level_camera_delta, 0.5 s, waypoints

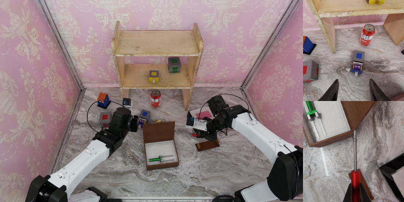R 224 741 399, -39 91 11, 20 -3 98, 12. L -101 684 469, 17 53 83, 98 -4 -18, 50. Camera 883, 0 77 64, 100 1 0

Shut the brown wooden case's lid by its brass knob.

R514503491496501501488 L526456465479484503501
